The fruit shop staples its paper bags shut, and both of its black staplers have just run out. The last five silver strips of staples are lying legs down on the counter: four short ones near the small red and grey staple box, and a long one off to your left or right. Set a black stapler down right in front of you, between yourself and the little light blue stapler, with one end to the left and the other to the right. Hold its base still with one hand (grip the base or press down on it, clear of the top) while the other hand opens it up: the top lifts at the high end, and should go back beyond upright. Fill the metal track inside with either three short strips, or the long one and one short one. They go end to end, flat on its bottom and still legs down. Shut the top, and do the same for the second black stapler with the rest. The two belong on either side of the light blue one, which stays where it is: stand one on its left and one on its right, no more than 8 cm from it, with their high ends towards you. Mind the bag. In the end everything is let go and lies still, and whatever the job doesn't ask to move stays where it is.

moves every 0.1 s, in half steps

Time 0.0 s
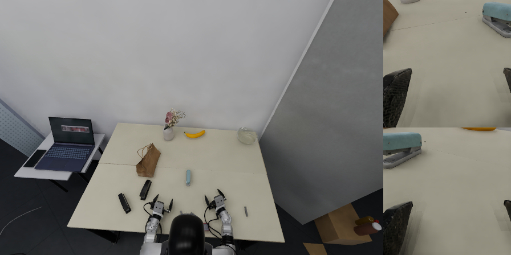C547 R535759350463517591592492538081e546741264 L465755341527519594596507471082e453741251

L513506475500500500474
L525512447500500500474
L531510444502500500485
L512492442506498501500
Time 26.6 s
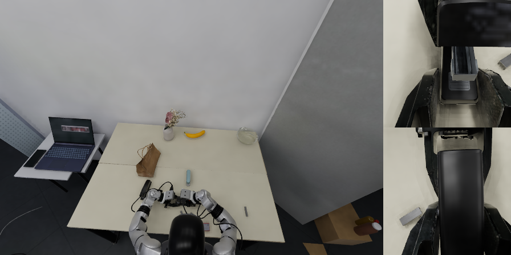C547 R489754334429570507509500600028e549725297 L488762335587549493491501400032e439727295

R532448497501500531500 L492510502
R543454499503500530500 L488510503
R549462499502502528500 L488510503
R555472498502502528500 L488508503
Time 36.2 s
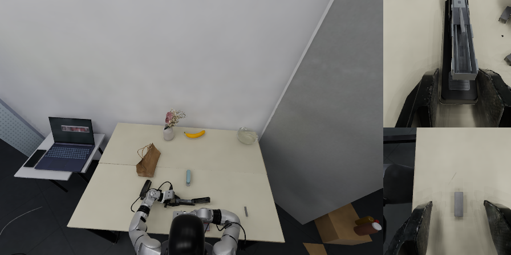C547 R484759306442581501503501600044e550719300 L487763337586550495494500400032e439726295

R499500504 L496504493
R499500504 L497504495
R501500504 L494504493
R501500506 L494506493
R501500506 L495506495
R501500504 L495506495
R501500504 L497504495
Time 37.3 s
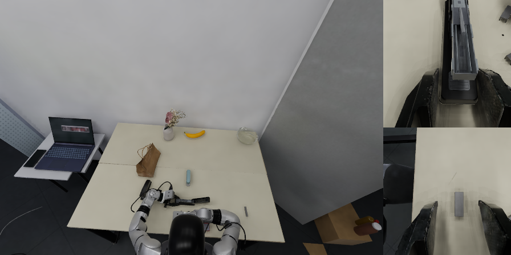C547 R484759306442581501504501600029e551720300 L486763337586551496495500400032e439726295

R505514503500506500488 L496504493
R505516503500506500500 L497504495
R505516505502506502500 L497504495
R508516507502506500500 L497504495
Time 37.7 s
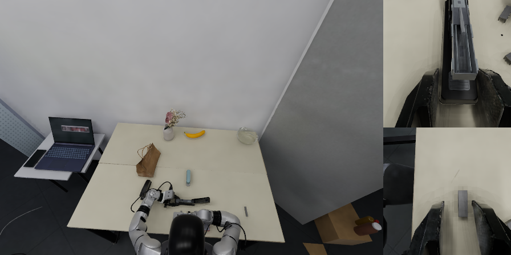C547 R485762305442581502505501600022e551721298 L486763336586551495494500400032e439726295

R508516507 L497504495
R506518507 L497504495
R506516507 L497504495
R506516507 L497504495
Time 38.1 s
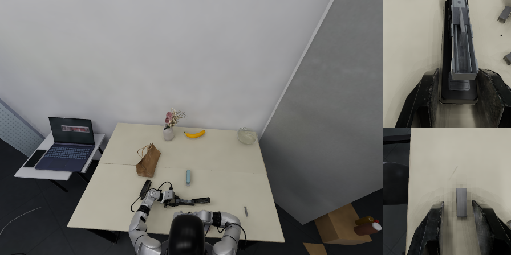C547 R485764306442581503506501600022e551722298 L486763336586551495494500400032e439726295

R505516505 L497504497
R505518505 L497504497
R507520505 L497504497
R500500500500500500500 L497504497
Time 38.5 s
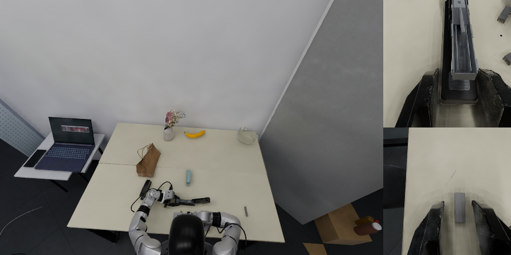C547 R483764306439580504505500600022e551722298 L486763336586551495494500400032e439726295

R500500500500500500500 L497504497
R502500500 L497504497
L497504497
L497504497
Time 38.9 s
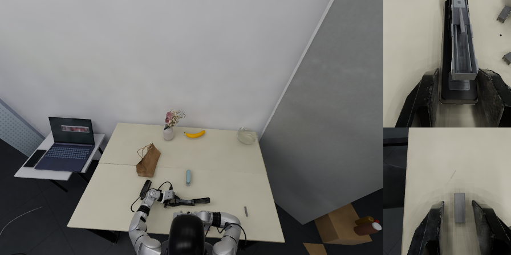C547 R483764306440580504505499600022e551722298 L486763336586551495494500400032e439726295

L497504497
L498504498
hold
R502500502500502500478
R502500500500502500478
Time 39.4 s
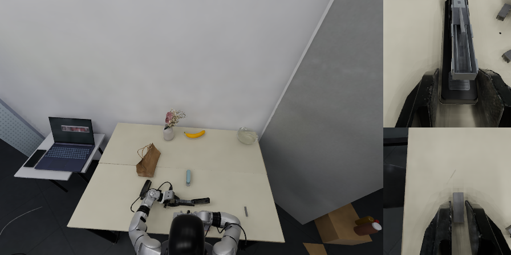C547 R484764306440580504505499600009e551722298 L486764336586551494494500400032e439726295

R502500500500500500490
R502500500500500500492
R502500498500500500492
R500500500500500500492
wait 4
R502488500
R502474500
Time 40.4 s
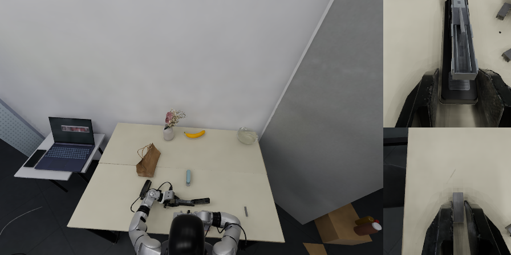C547 R484763306440580504505499600008e551721298 L486764336586551494494500400032e439726295

R501452512500500498493
R501440524499502496493
R502448545498502490493
R501460559497504486493
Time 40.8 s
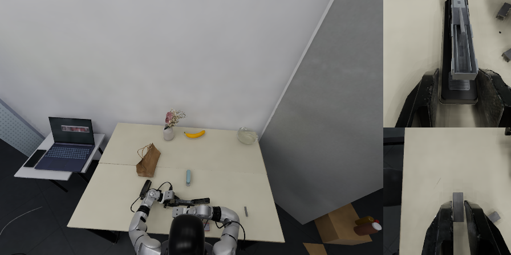C547 R484754312443582505506498600008e549716303 L486764336586551494493500400032e439726295

R503476567496504482493
R502482565496504482492
R504490563496504482492
R505494560499506484492
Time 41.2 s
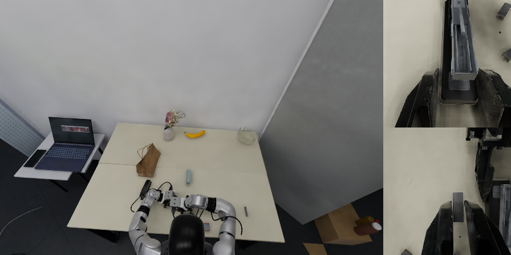C547 R484751322452588503506500600008e543707308 L486764336586551494493500400032e439726295

R503496542500504490492
R502498538500504492492
R501496534502502491492
R500496537502502491492
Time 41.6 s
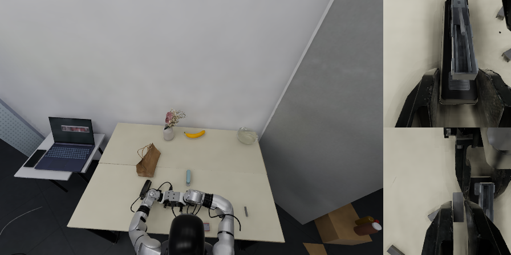C547 R484751328458591502508501600008e540703310 L486764336586551494493500400032e439726295

R502496528503502493492
R501498524
R501500524503502497492
R499500525503502495492
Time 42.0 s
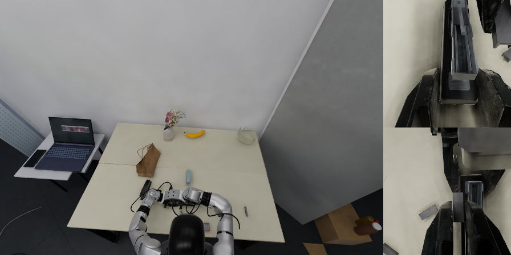C547 R485751331460592501508502600008e538701311 L486764336586551494493500400032e439726295

R500500527503500495492
R500500527505500495492
R501498522
R499496515
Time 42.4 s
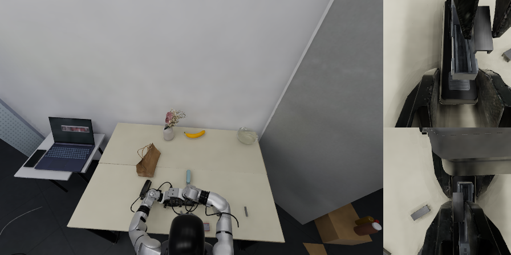C547 R485752333463593502508502600008e535700311 L486764336586551494493500400032e439726295

R501494512
R498494511
R498494509
R498494509
R498494509
R498494509
R500494508
R500494508
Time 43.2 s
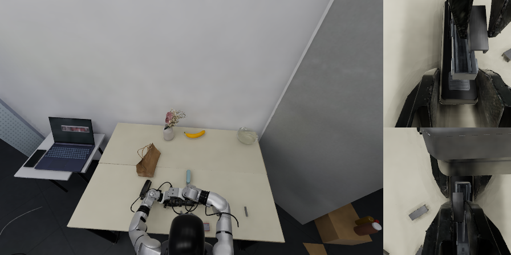C547 R485752333463593502508501600008e535700311 L486764336586551494493500400032e439726295

R499496506
R499496506
R499496506
R499496504
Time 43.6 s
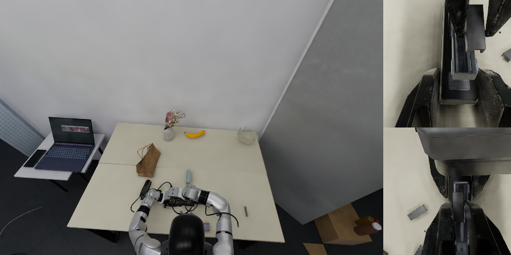C547 R485752334463593503508500600008e535700311 L486764336586551494493500400032e439726295

R499496504
R498498502
R498496502
R498496502
R500496502
R500496502
R500498502
R501498504
R501496504
R501498504
R501498504
R501498504
R500502508500496500492
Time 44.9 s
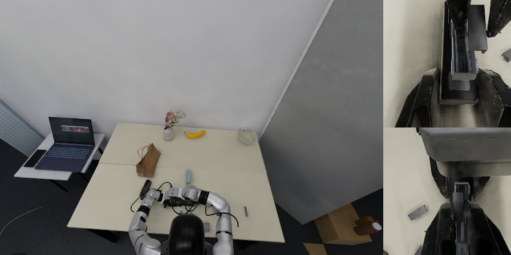C547 R485752334463593502507500600008e535700311 L486764336586551494493500400032e439726295

R501506512500490500492
R501508514502486500492
R502506510502490502492
R501502506
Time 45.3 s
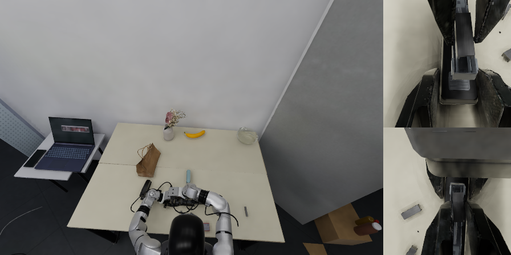C547 R484753335462593500501500600008e535700311 L486764336586551494493500400032e439726295

hold
R505500503
R505500503
R505500503
R505500505
R505500505
R505500505
R505500505
R505500505
R503500503
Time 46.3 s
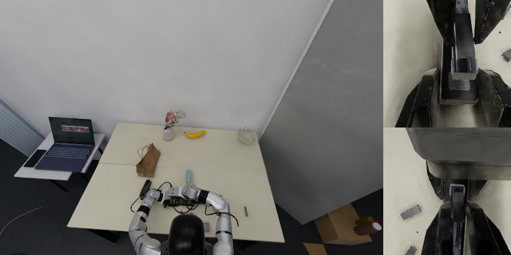C547 R484753335462592500501500600008e535700311 L486764336586551494493500400032e439726295

hold
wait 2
R503502497500506498492
R505502497500512498492
R503506495498512498492
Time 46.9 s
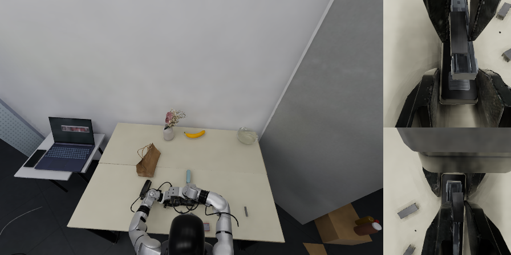C547 R485753336463593503504499600008e535700311 L486764336586551494493500400032e439726295

R499508494496506501492
R499512496
R497516495
R500500500500500500492
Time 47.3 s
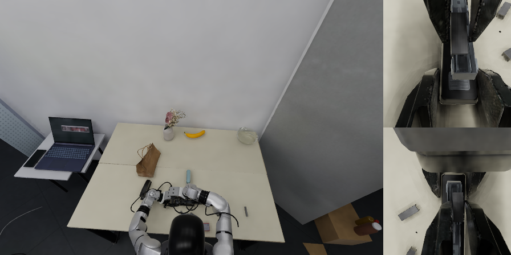C547 R485754336463593503506499600008e535700311 L486764336586551494494499400032e439726295

R500500500
hold
hold
hold
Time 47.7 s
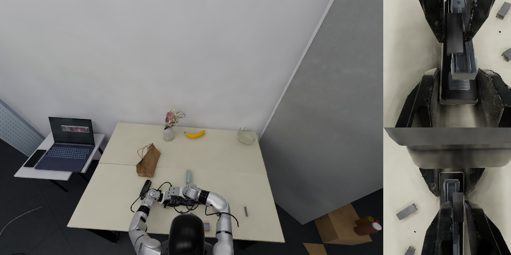C547 R486754336463593503507499600008e535700311 L486764336586551494493500400032e439726295

R497500497
R497500497
R498496498
R498492498
R494492493
R491496488498498502492
R489496488
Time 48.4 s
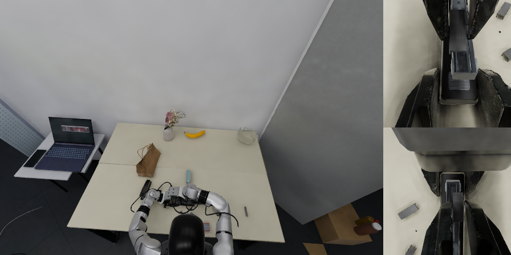C547 R485753336463593503506499600008e535700311 L486764336586551494493500400032e439726295

R492498492
R497500495
R497500495
R497500495
R497500495
R497500495
R497500495
R497500495
R497500497
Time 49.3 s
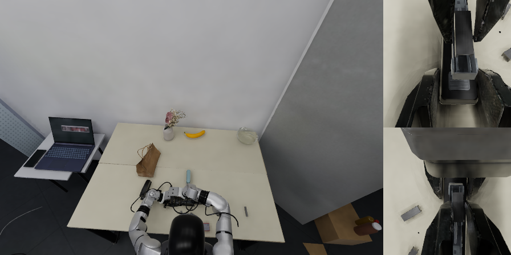C547 R485753335462593503505499600008e535700311 L486764336586551494493500400032e439726295

R497502497
R497502497
R497502497
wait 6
R502500500
R506500499
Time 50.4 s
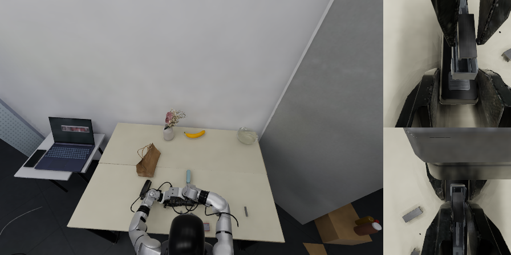C547 R484753335462593502505500600008e535700311 L486764336586551494493500400032e439726295

R503504497
R504508499
R505512503
R505514503
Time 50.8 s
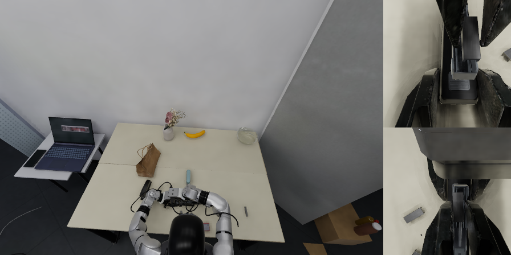C547 R484754334461592502505500600008e535701311 L486764336586551494494499400032e439726295

R500500500
R500500500
R502500500
hold
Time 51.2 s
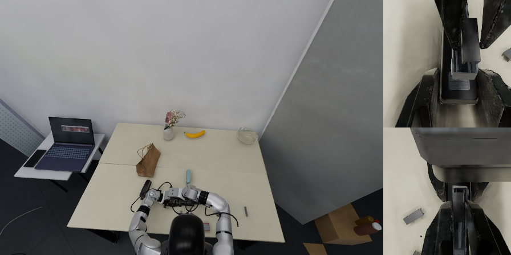C547 R484753334461592502505500600008e535701311 L486764336586551494494499400032e439726295

hold
hold
R502496502
R502494502
R505496503500502500492
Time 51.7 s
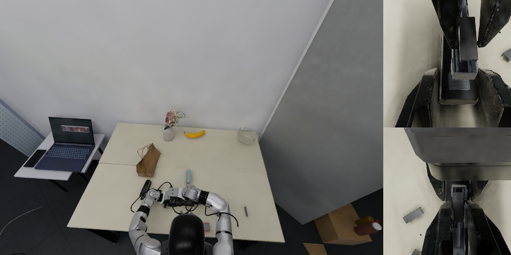C547 R484753335462593503506500600008e535701311 L486764336586551494493500400032e439726295

R505496505500504500492
R505496505
R505498505
R503496505
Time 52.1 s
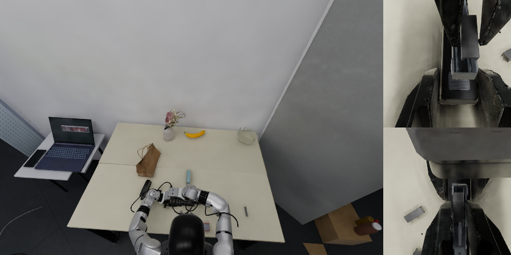C547 R485753334463593502507500600008e535701311 L486764336586551494493500400032e439726295

R503496505
R503498505
R503498505
R503496505
R503496503
R503498503
R503496505
R503496505
R503498503
R503498505
R503498505
R503498503
R503498505
R503496503
R503498503
R503498503
R503498503
R503498503
R503498503
hold
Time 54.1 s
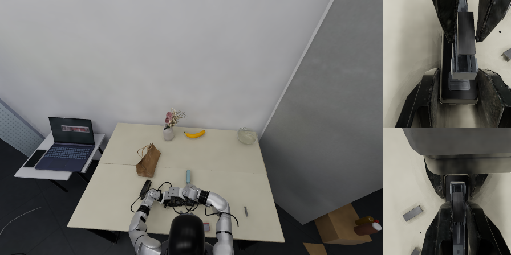C547 R485753335463593503507500600008e535700311 L486764336586551494493500400032e439726295

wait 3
R498498500
R498500500500498500492
R500502502
R500506502
R500508502
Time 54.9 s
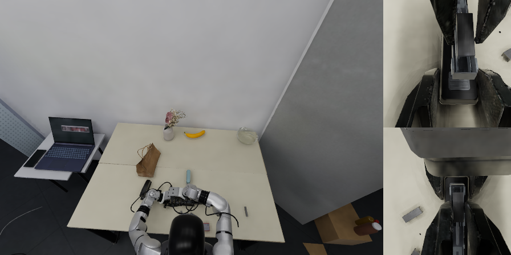C547 R485753335462592503507500600008e535701311 L486764336586551494493500400032e439726295

R502510502
R500510500
R500512500
R500512502
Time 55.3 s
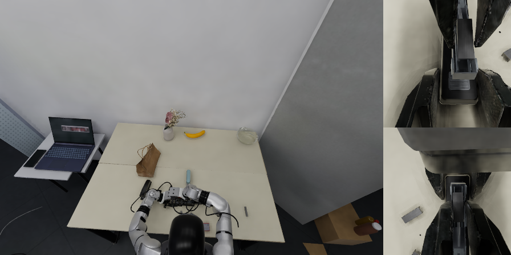C547 R485754335461592502507501600008e535701311 L486764336586551494494499400032e439726295

R500512502
R500512500
R500500500500500500492
hold
R502500500
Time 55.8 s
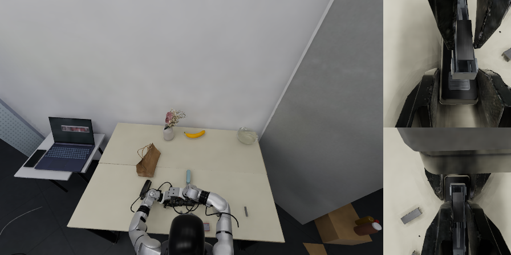C547 R485754335461592502507501600008e536701311 L486764336586551494494499400032e439726295

hold
hold
hold
R502500500500500498516
R502500500500500500516
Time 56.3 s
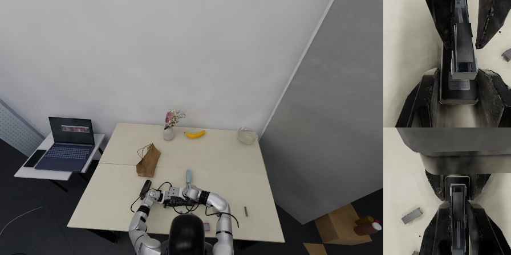C547 R485754335461592502507501600016e536701311 L486764336586551494493500400032e439726295

R502502502500500500513
hold
hold
hold
